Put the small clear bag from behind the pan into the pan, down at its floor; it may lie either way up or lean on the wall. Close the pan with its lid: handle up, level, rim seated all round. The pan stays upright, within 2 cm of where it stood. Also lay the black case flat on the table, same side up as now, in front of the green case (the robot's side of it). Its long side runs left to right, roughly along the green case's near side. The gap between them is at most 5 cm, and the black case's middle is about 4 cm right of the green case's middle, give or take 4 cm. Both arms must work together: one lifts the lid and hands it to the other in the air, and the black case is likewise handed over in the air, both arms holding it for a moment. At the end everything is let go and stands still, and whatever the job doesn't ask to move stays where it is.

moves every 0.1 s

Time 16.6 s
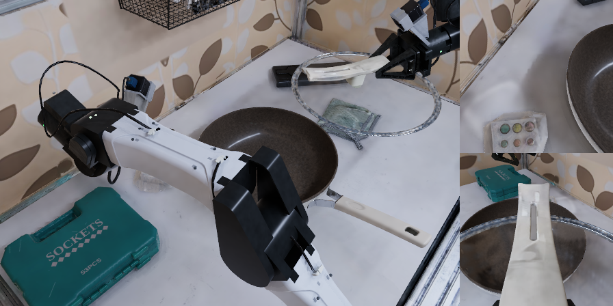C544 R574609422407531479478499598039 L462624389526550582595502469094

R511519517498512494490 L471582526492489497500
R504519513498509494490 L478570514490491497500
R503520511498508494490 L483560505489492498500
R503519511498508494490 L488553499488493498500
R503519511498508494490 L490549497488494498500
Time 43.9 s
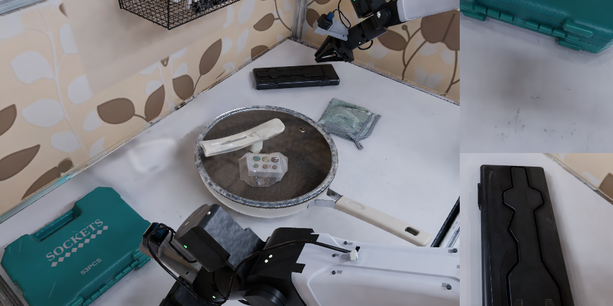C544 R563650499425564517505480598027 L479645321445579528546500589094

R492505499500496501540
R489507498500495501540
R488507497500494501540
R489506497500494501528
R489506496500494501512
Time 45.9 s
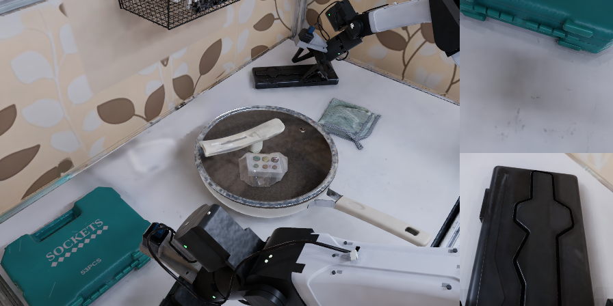C544 R551662501422562498488488598094 L479645321445579528546500589094

R509510501484502498500
R510511500485502498500
R510511499489503497500
R509511498492502498500
R508508498494502498500
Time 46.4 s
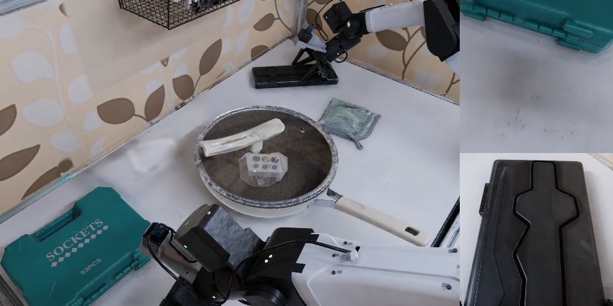C544 R551664501422563492488498599094 L479645321445579528546500589094

R508506499496502499500
R507506499496502499500
R507506499496502499500
R507506499496502499500
R508506499496502499500
R507506499496502499500
R505504499497501499500
R502501499
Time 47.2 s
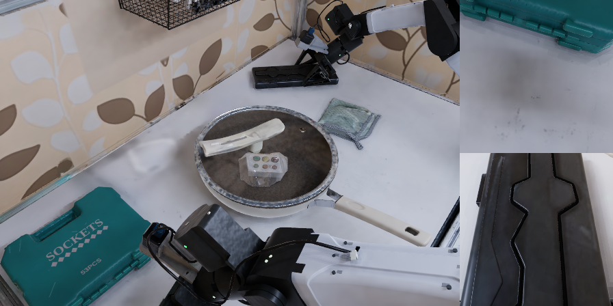C544 R553666501423563491490501599094 L479645321445579528546500589094

hold
hold
hold
R500500499499500500460
R500500499499500500460
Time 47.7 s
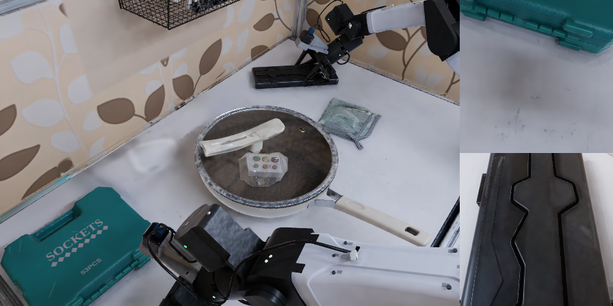C544 R553666501423563491490502599093 L479645321445579528546500589094

R500500500500500500460
R500500499500500500460
R500500499500500500460
R500498499
R499497499
R498490497
R496483496
R494472493
R491460490
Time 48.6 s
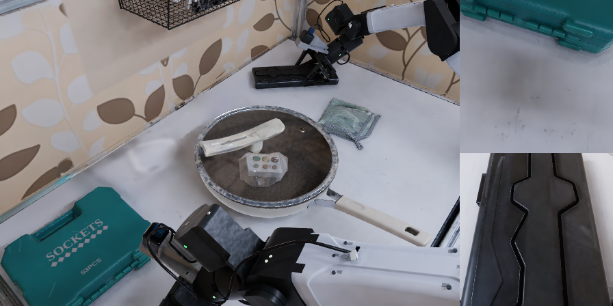C544 R553666500423563490490503599093 L479645321445579528546500589094

R486451484501501502490
R480442481503501504490
R473434478507502508490
R467427479510502513490
R462421481513503517490
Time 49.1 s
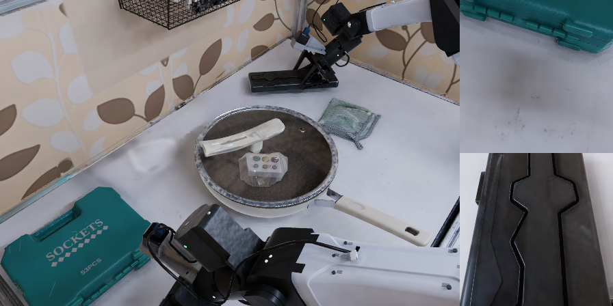C544 R549661488425565486492513599093 L479645321445579528546500589094

R459417485516504520490
R459417488517505521490
R460418490517505521490
R463421494517505521490
R467423497516505520490
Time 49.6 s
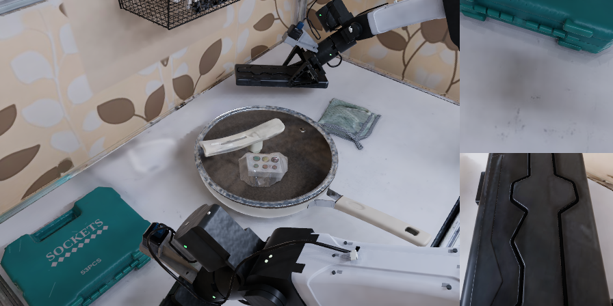C544 R538651477419558491495509599093 L479645321445579528546500589094

R476430503516504518490
R482436509515503516490
R487440512515503514490
R489443512515502514490
R489443511515501513490
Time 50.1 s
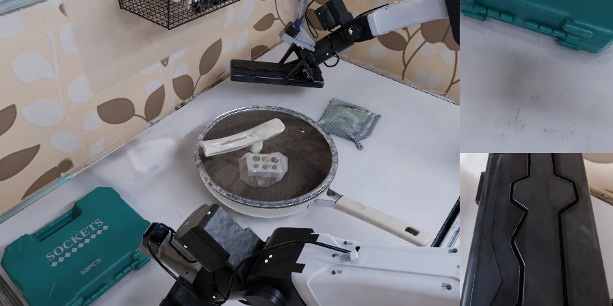C544 R535648476417555493498508600093 L479645321445579528546500589094

R489443511515501513490
R489445510514501513490
R490453508512500512490
R491466506509500509490
R494484504506500505490
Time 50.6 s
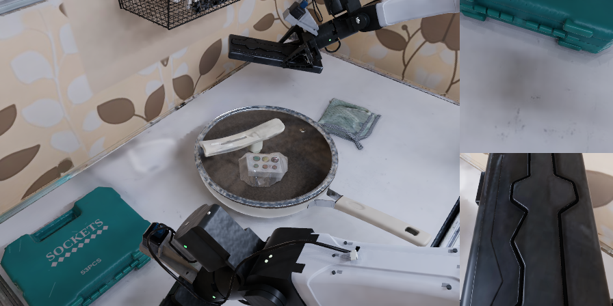C544 R533634479412547500498496600093 L479645321445579528546500589094

R496497502
R498502501
R499503502
R499504502
R500504502
R500504501
R500504501
R499503501
R500503501
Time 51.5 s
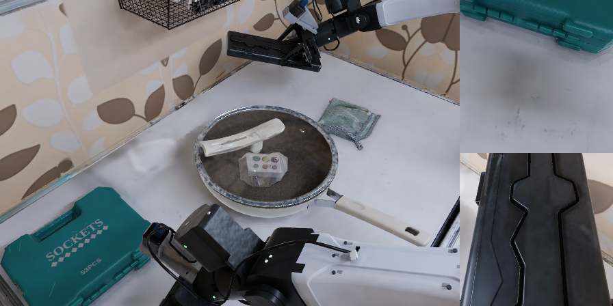C544 R533633479411546501498495600093 L479645321445579528546500589094

R500504501
R500504500
R500504501
R499494491
R498484482500499499490
R497471470
R498458459501498498490
R501445451
R503442447502498499490
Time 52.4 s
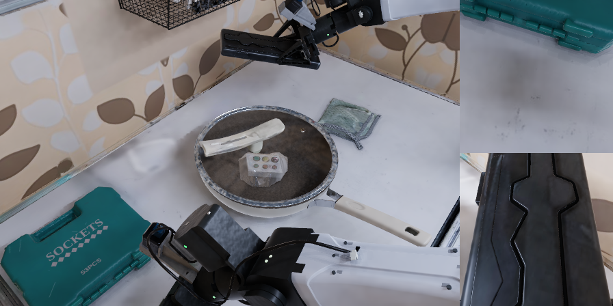C544 R529626469412547500495492600093 L479645321445579528546500589094

R505448441501499498490
R506459436500500495490 L500499500
R506468431499500493490 L502490504503498495500
R506472429499501492490 L503481508505496490500
R506476433500501492490 L506464515510493482500
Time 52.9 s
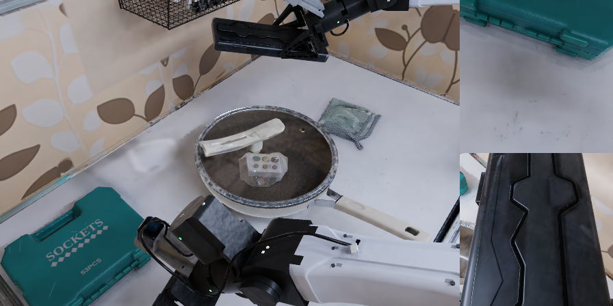C544 R525604440412548496488487598093 L477640322446579529544496590094

R506478438501502492490 L512455520513491474500
R503483442504501492490 L519454522514489467500
R499484443506501493490 L526457521514489461500
R496489439508499493490 L533460521514488456500
R493494436510498492490 L537459521515488453500
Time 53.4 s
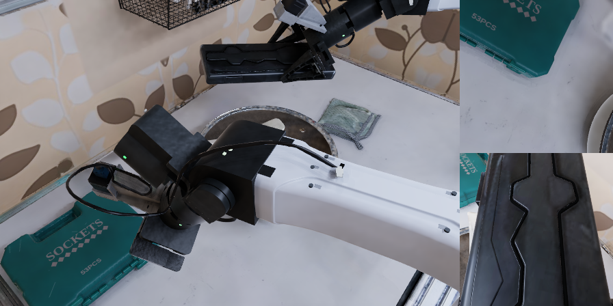C544 R521599410417555492479482596093 L475614334466584542527466590094

R490500435511497491490 L538458520515487453500
R487510437511497489490 L539458520515487452500
R487525445511499487490 L542470519514487453500
R489535452511499486490 L544480520513488454500
R491539460511500487490 L547496519511489456500
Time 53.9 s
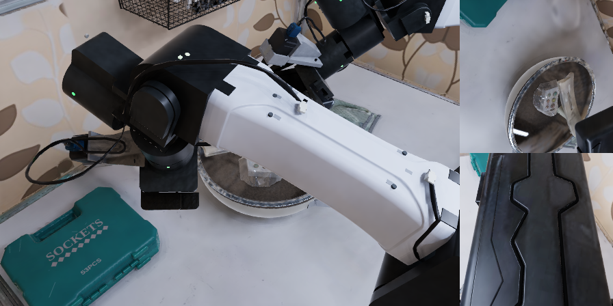C544 R514600380423562489465473590093 L481596344495581558494442581094

R492537464511501489490 L545503522511490460500
R493532471510501491490 L539507521510491466500
R494527474509501493490 L535507521509493471500
R497518489507502495490 L525500515507495481500
R500512501505504496490 L518493509506497490500
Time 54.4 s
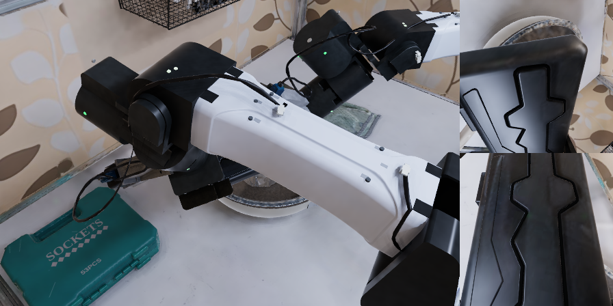C544 R511610365429569490458469585093 L489600351514575565466442574094

R502506510504504497490 L514491504504499495500
R501504511504504498490 L514493501503500496500
R501505511503504498490 L513495500502501496500
R501506510503504498490 L513497500501501496500
R501506508503503498490 L512497500501501496500
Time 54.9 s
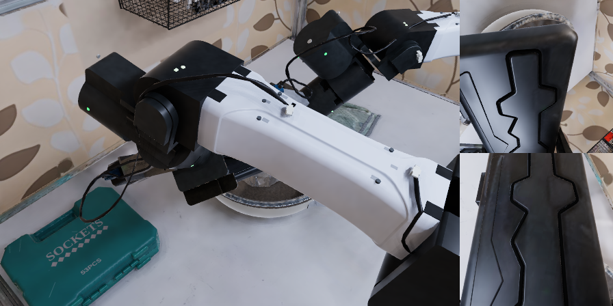C544 R511610366429570493460467585093 L491598352514572568465440572094

R501505505502502498490 L509499499500501497500
R500505503 L506500498
R500503501 L503501498
L501502499
R500498500
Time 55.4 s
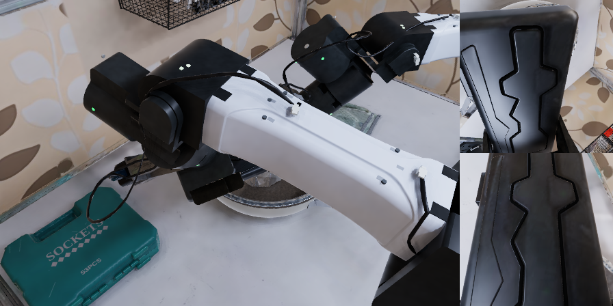C544 R512612367430572496460466585093 L493597352517572568463441572094

R500498500
R500498500
R500498500
R500498500
R500498500
R500498500
R500498500
L506506504
L512512508
L517518513501499500500
L516518516502498503500
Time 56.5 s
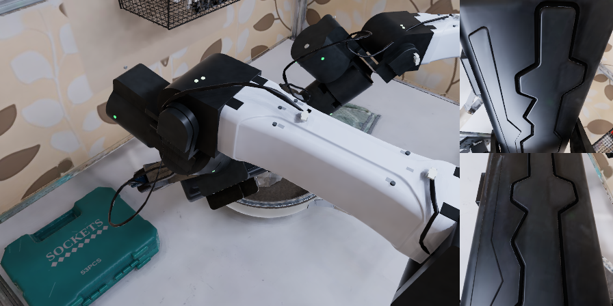C544 R512612367430572496460466585093 L500603353521572566462443573094

L506516515502497504500
L496514515502497505500
L488513514502497506500
L487515512501497505500
L488510512501497505500
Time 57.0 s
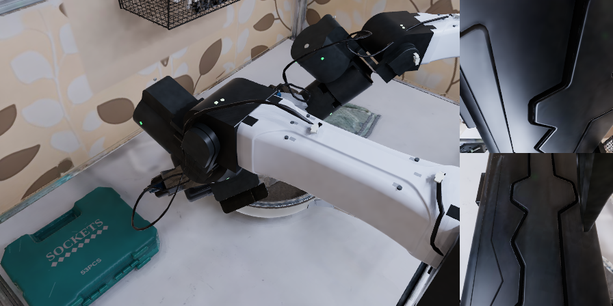C544 R512612367430572496460466585093 L502610357521571567462443573094

L488504513501498504500
L488501512498498503500
L488502512495499501500
L488504510491500500500
L491507507487500498500
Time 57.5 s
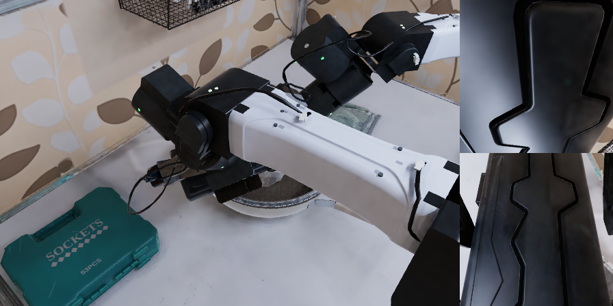C544 R512612367430571496461466586093 L500610362520573565463444574094

L494509503485500497500
R500499498 L495510502484501496500
R500499498 L495511500483501496500
L496511500482501496500
L497511498485501497500
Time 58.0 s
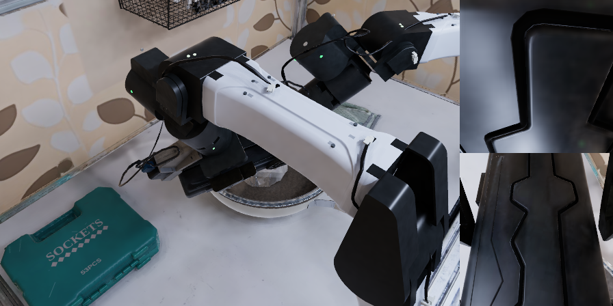C544 R511611368430571497462466586093 L499611364526582551461460583094

R501499498 L498511497488501498500
R501500498 L498510496492501499500
L497508497494500500500
L497507498496500501500
L496507499496500501500
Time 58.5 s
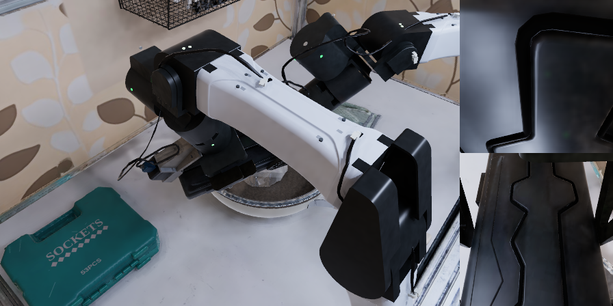C544 R511611368430571496461467586093 L500612363528584546461466585094

L496507500497500501500
L496506500497501501500
L496506500
L497504500
L499502499
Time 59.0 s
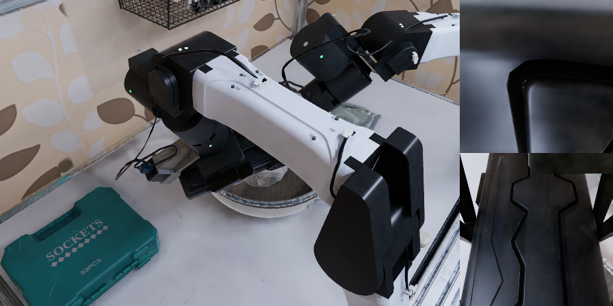C544 R511611368430571496461467586093 L499614363528585544461468586094

L499499500
hold
hold
hold
hold
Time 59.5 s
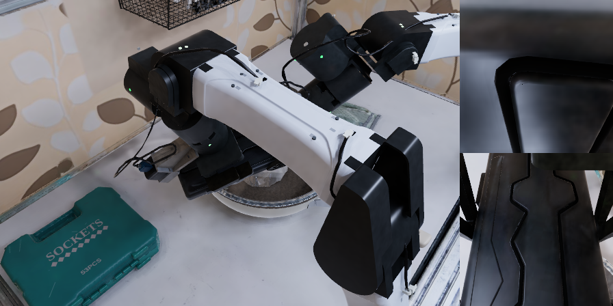C544 R511611368430571495461467586093 L499614363527585544462467587094

hold
L500501500500499500460
L500501500500499499460
L501501500500499499460
L501501500500499499460
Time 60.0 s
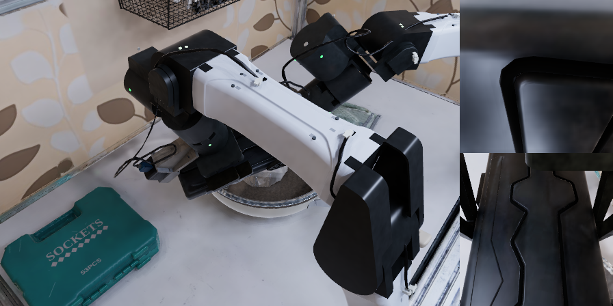C544 R511611368430571496461467586093 L499614363527586544462467587092

L501501500500500499460
hold
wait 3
R501498500500500500514
R502497500
R506492500
